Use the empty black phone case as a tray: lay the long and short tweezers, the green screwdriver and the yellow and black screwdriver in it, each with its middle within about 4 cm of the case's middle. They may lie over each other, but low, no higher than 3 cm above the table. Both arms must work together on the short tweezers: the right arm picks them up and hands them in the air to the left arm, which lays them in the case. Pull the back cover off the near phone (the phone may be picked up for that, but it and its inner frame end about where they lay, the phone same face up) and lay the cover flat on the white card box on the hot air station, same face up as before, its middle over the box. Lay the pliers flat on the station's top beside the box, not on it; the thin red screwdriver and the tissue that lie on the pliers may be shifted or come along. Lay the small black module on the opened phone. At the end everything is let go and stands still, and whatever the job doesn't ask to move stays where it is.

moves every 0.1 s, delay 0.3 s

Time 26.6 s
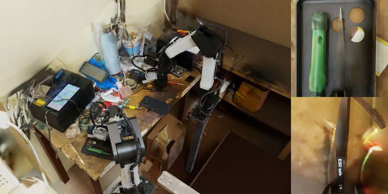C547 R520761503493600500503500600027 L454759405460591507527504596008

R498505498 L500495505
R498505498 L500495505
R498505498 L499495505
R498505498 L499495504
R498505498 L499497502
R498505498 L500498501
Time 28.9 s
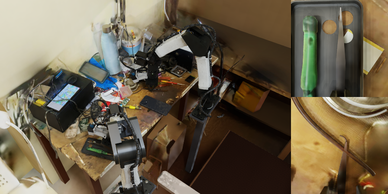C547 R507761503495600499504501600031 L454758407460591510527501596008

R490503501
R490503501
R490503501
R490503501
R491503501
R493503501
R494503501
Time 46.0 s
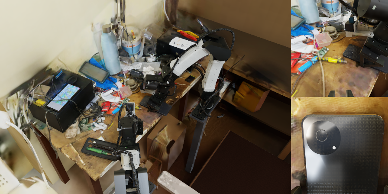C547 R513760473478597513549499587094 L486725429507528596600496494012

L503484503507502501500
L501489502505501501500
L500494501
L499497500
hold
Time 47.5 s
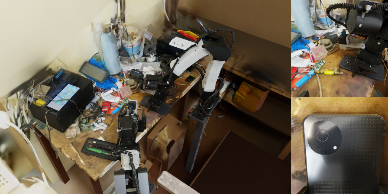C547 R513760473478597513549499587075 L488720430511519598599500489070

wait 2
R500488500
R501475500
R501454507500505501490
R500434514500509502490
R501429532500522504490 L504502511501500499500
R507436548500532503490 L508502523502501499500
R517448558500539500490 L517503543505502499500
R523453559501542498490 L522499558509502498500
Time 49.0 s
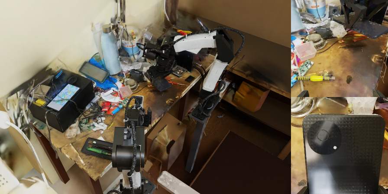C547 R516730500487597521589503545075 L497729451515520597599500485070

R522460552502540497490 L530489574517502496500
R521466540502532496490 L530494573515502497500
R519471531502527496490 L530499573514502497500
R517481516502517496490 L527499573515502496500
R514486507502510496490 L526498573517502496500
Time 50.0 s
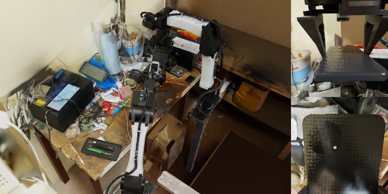C547 R521715526503598522599501483075 L515718513519471594598502481070

R505495502502502498490 L511492519503502497500
R504499500 L509491512
R503500498 L508488507
R501502497 L507490503
R500502497 L506490501502501498500
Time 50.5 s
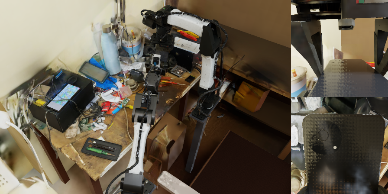C547 R522711528505596526598500481075 L517715523518462591598502481070

R500502498 L506490501503501498500
R500502498 L506490501503501498500
R499502498 L506490501503501498500
R499502498 L506490501503501498500
R499502499 L505490500503501498500
R499501499 L504490499503501498500
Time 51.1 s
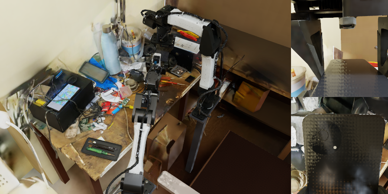C547 R523711527506596526598499480075 L518715523518463591598502481070

R499501499 L503490498503501498500
R498501499 L502490498504501498500
R498501499 L502490497504501498500
R498501500 L501490497503501499500
R498501500 L501491497503500499500
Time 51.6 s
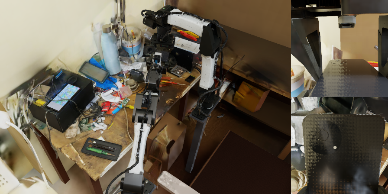C547 R523711527507596526598499480075 L519715524518463591598501481070

R498501500 L501491497503500499500
R498501500 L502491497503500499500
R498501500 L504491496503501499500
R498501500 L505491496503501499500
R498501500 L506491496503501499500
R498501500 L508490495503501499500
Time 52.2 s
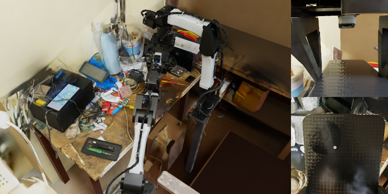C547 R523711527507596526598499480075 L519715524518463591598500481070

R498501500 L509490495503501499500
R498501500 L510490495503501499500
R498501500 L511490495503502500500
R498501500 L511490495503502500500
R498501500 L511489494503502500500
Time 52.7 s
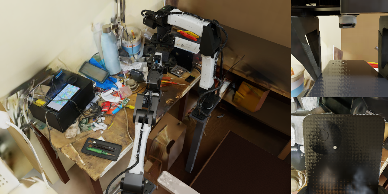C547 R523711527507596525598498480075 L520715524516463592598499482070

R497501500 L511489494503502501500
R497501500 L511489494503502501500
R497501501 L512489494504503501500
R497501501 L512489494504503501500
R497501501 L513489494504503501500
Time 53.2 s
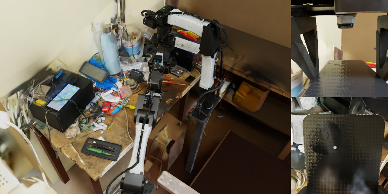C547 R524711527508597525598497480075 L521715524516463592598498483070

R497501501 L514489494504503501500
R497501501 L515489493504503501500
R497500502 L515488493504503502500
R496499502 L513487493504503502500
R497499502 L510487494504502502500
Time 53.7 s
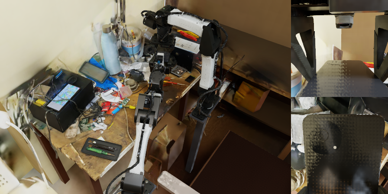C547 R524712527508597524598497480075 L522715524515464592598498483070

R496499502 L510487494504503502500
R497499502 L510487494504503502500
R497499502 L511487494504503502500
R497499502 L510487494504503502500
R497499502 L510488494504503502500
R497499502 L510488494504503502500
R497499502 L511488494504503501500
R497499502 L511489494504503500500
R497499502 L512489494503503500500
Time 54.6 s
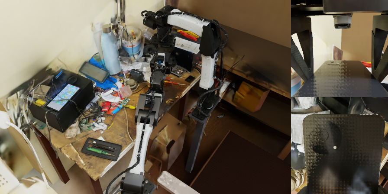C547 R524712527508597524598497480075 L523715524515464592599499484070

R497499503 L512489494503503500500
R497499503 L511490495503503501500
R497500503 L510491495503503501500
R496500503 L510491495503503501500
R496500503 L510491495503503501500
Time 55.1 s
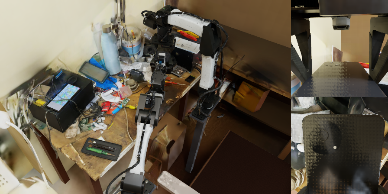C547 R525712526508597524598497480075 L524715523515463592599498483071

R496500503 L510491495503503501500
R496500503 L510491495503502501500
R496500503 L509491496502502501500
R496500503 L509492496502502501500
R495500504 L508492496502502501500
R495501504 L508492496502502501500
R495501504 L504493497
R495501504 L501493498
R495501504 L498494499502502500500
R495501504 L495495499
R495501504 L492495500
R495501504 L489496500
R495501504 L489496500
R495501504 L490496500
R495501504 L490496500
R495501504 L490496500
R495501504 L490496500
R495501504 L489496500
R495501504 L490496500
R495501504 L491496501
R496501503 L492496501
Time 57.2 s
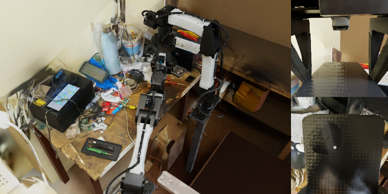C547 R525711526508597524598497480075 L524714523517462591598498481071

R497501503 L493497500
R498501503 L494497500
R498501503 L494497500
R498501503 L494496500
R498501502 L495497500501498499485
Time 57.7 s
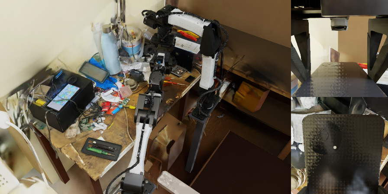C547 R524711526506597524598499480075 L523714523519462591598499480071

R498501503 L495497500501498499485
R498501503 L496497500501499498490
R499501503 L496497500501499498490
R499501503 L497497500501499499490
R499501503 L497497500
R499501503 L497497500
R499501503 L499512501496500500490
R499501503 L501528503491501502490
R499501502 L502528503491501502490
R499501502 L502527503491501502490
R499501503 L502527503491501502490
R499501503 L502527503491501502490
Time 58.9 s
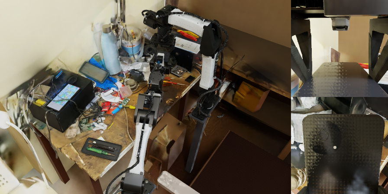C547 R524712526506597524598499480075 L523714523519462591598499480067

R499501503 L502527503491501502490
R499500503 L502526503491501502490
R500500503 L502525504491501502490
R500498503 L502523504492500502490
R500497504 L503522504492500502490
R500497504 L503521504492500502490
R501497504 L503521504493500502490
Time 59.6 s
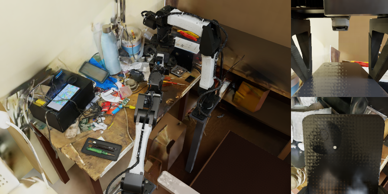C547 R523713526506597522598498480075 L522715523518463591598499480067

R501497504 L503521505493501502490
R501497504 L503521505493500502490
R501497504 L503521505493500502490
R501497504 L503521505493501502490
R501497504 L503520505493501502490
R501497504 L503520504493500502490
R501497504 L503520504494500502490
R500497503 L503519504494500502490
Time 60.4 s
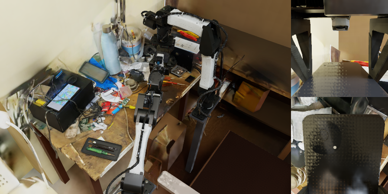C547 R523713526506597522598498480075 L522716523518464591598499480067

R500497503 L503519504494500502490
R500497503 L503518503495500502490
R501497503 L502518503495500502490
R500497502 L502518503495500502490
R500494502 L502518503495500502490
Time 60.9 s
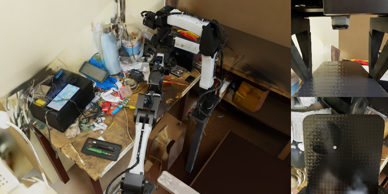C547 R523713526507597523598498480075 L522716523519465592598499480067

R500490502 L503518503495501501490
R500487502 L502517503495501501490
R499485500 L502515502497500501490
R504492490494499499490 L498503499
R509501481488499496490 L494493498506497499490
R510503478486499495490 L492492499506497499490
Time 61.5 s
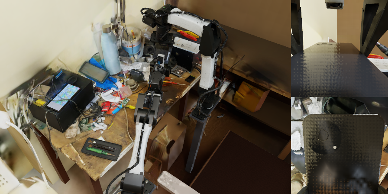C547 R521707532503594535598505480075 L524722524522474594597499477067

R511503476485498494490 L491492499506497499490
R513505475484498494490 L492492499505497499490
R515506474483498493490 L493491499505498499490
R515504476487498495490 L494485499507498498490
R515501479490498498490 L495480498508498498490
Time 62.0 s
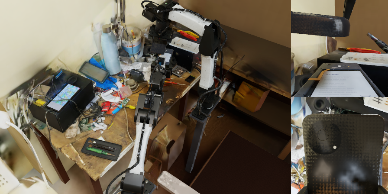C547 R519701534499592539597509480075 L525723524522473594597499477067

R526505490491489497490 L496478499508498498490
R538507500491480496490 L496476499508498498490
R550513510491469493490 L496481500507498498490
R550519513489459491490 L496488500504498499490
R543525514486451491490 L496495501
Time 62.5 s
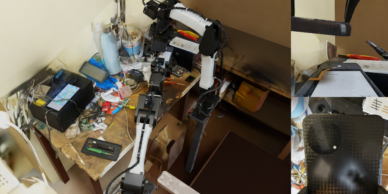C547 R524699538500591542598508483075 L525718523522465591597500477067

R537527514485446491490 L496500502
R530527511485446493490 L497501502
R523528509485446495490 L497500502
R513534504483451497490 L497501502
R507537502483456499490 L498501502
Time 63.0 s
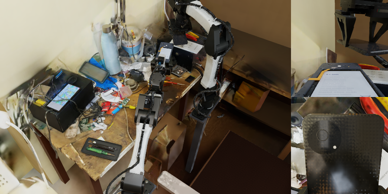C547 R550701555501590543597490520075 L525715522521461589597500477067

R496538494485465503490 L499501502
R490537489487473506490 L499501502
R484538483487480508490
R482538479486486510490 L500501502
R482534479487490511490 L500502502
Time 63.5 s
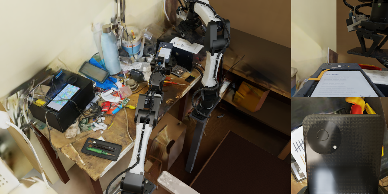C547 R561709564499593537580478556075 L524714522520460590598500478067

R483531478487493511490 L500503502
R483527478488494511490 L500503501
R483525477488494512490 L500503501
R483523476488494512490
R484520475487495512490
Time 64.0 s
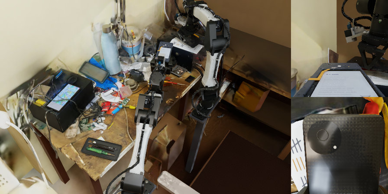C547 R561717565499593536575477562075 L524714523520461590598500478067

R484516475487495512490
R484514475487495511490
R484514474487495511490
R484515473487495511490
R484515473487495511490
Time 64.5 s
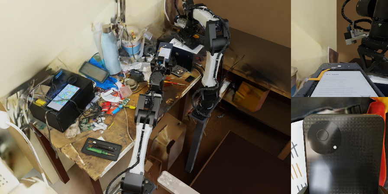C547 R560720566498593536575477562075 L524715523520461590598500478068

R484515472486495511490
R485511474487495511490
R486507478489496510490
R488506481491496509490
R489504485493497507490
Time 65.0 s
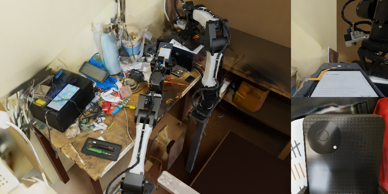C547 R559722564496594533575481564075 L524715523520462590598500478068

R491501490496498506490
R494499495498499504490
R496498498
R497498499
R498498500
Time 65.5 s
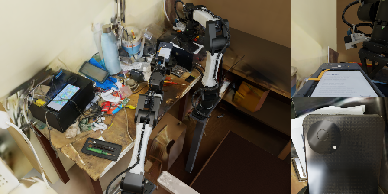C547 R557724559489596525574491567075 L524715523520462590598500478068

R499498501
R500498501
R500498501
hold
hold
